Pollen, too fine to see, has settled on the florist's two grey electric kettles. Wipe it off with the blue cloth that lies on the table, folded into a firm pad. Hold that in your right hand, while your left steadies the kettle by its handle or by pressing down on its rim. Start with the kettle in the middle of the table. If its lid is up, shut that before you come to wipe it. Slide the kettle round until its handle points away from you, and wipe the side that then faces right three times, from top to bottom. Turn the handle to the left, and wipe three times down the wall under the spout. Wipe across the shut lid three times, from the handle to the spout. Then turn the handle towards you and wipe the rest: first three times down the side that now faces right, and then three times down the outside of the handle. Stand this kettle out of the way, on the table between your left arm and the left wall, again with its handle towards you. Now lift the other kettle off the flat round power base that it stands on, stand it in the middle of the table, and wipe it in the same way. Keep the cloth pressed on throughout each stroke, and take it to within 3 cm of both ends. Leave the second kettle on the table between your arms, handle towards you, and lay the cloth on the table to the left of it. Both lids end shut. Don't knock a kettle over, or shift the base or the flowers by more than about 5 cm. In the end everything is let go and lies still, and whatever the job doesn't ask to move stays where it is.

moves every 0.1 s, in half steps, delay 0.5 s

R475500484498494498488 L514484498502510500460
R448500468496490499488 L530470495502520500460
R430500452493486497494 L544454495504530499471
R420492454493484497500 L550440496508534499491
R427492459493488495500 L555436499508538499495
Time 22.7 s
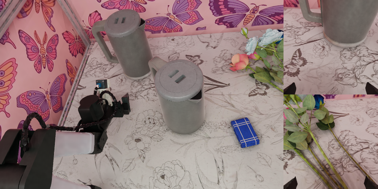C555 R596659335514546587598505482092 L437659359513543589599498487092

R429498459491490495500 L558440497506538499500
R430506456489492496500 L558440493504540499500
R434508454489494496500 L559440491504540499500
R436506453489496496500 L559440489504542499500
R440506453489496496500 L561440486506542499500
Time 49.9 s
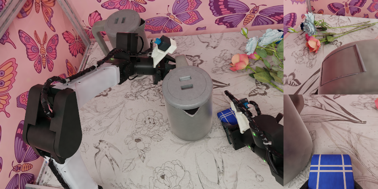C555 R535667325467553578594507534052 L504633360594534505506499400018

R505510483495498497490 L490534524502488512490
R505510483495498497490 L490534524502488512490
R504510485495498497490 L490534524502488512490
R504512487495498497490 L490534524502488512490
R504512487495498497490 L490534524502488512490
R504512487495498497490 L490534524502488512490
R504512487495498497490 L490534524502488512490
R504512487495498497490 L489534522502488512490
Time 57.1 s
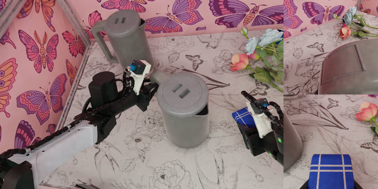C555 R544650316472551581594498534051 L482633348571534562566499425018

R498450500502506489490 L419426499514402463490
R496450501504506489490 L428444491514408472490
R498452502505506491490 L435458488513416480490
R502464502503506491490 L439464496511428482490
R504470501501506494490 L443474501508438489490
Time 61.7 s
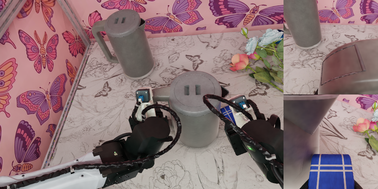C555 R534641315483551584595486527051 L477633329510535593599499489018

R458568488493480530490 L475528496495496521490
R456550489496480527490 L475528496495494521490
R458530490500482524490 L473528496495494519490
R489504494503490518490 L469528497495492521490
R520490499506498513490 L463530498496490523490
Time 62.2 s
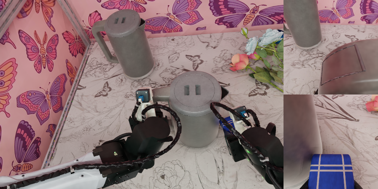C555 R534659314478557579596498528051 L477633329510535593599500489018

R545486501505504507490 L459530498496488523490
R542460499506502501490 L461530498496490523490
R530440495505500495490 L461530498496490523490
R518430487502494489490 L461530498496490523490
R512454486496494488490 L461530498496490523490
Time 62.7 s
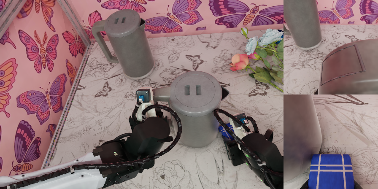C555 R534669313474558577595504529051 L478633329510535593599500489018

R512464486495496481490 L461530498496490523490
R510468484494498475490 L461530498496490523490
R510450486500500472490 L461530498496490523490
R507454491500500476490 L461530498496490523490
R505454493501502478490 L461532498496490523490
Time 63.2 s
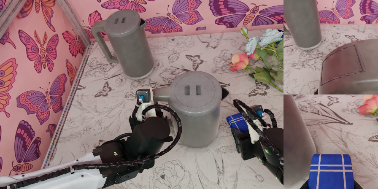C555 R539652315473548583596505528051 L478633329510535593599500489018

R499456494498502476490 L461530498496490523490
R491442495500502476490 L465528497495490521490
R496450499503502481490 L465528497495490521490
R482462499500500488490 L469528497495492521490
R465478497495498493490 L471526496495492519490
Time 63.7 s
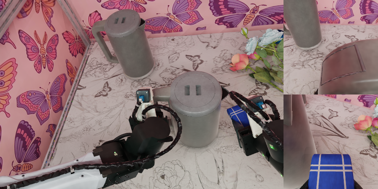C555 R539641314476548585595495529051 L477633329510535593599500489018

R444488495494490501490 L479526495495496517490
R432498495495484509490 L487524496494500515490
R440526493496482515490 L489524496495500517490
R442552493496480515490 L487524496495500517490
R446578490491478520490 L485524496495500519490
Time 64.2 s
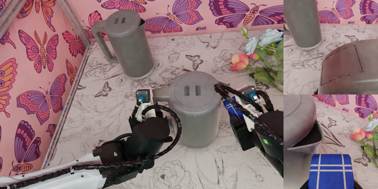C555 R534628314480548586594485530051 L477633329510535593599500489018

R447598486485476523490 L485524496495500519490
R449604482480474527490 L483524497495500519490
R450600482480476529490 L483526497495498519490
R451594483481476531490 L483526497495498519490
R453588485483478533490 L483526497495498519490
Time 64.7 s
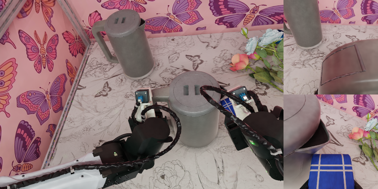C555 R534630315485548586595482526051 L477633329510535593599499490018

R453584485483478535490 L483524497495498519490
R455580485486478537490 L481526497495498519490
R455574487489480534490 L481526497495498519490
R456568489493480530490 L481526497495498519490
R456548491496482525490 L481526497493498519490
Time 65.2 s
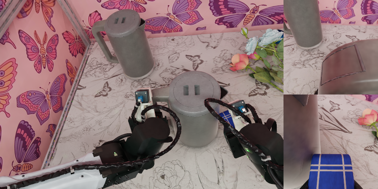C555 R534649314481554582596491528051 L477633329510535593599500490018

R456528491500482524490 L481526497493498519490
R477504494503486520490 L479526497495496519490
R491494493503488516490 L477526498495496519490
R503490493502490514490 L475526498495494519490
R511490494504494510490 L473526498495494521490
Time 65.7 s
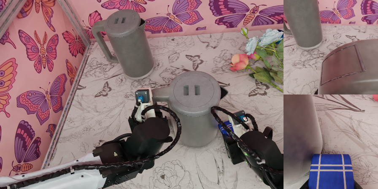C555 R534668314476559577596502528051 L477633329510534593599500490018

R515492496503496506490 L471526498495494521490
R517498495502500502490 L471526498495494521490
R519504493 L471526498495492521490
R521508491 L469526499495492521490
R525508492498502498490 L469526499495492521490
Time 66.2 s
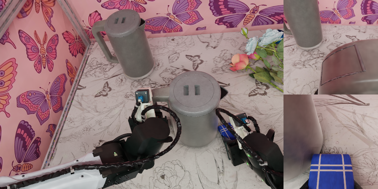C555 R534669313472557577595506530051 L477633329510534593599500490018

R523508492 L467526499495492521490
R517510489 L469528499495492521490
R514516488 L469526497495492521490
R508518487496498499490 L469526497495492521490
R506518485494498499490 L469526499495492521490
